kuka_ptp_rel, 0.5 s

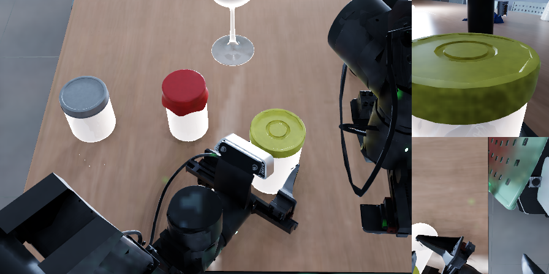R joints 28 107 108 -89 1 121, 307 -139 180, 1 -1 -100, -100 4 -1, 86. L joints -41 130 55 71 -6 2, 427 -36 58, 82 -56 -8, -57 -82 -2, 70. Camera -1 5 705, 58 6 -81, 4 -100 -5

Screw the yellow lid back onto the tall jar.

R: PTP_REL {A1 -2.22, A2 -2.92, A3 -2.82, A4 0.12, A5 -0.37, A6 -5.06}
R: GRIP(86.8)
L: PTP_REL {A1 -0.27, A2 11.20, A3 24.44, A4 -13.26, A5 -20.44, A6 -0.67}
L: GRIP(29.6)
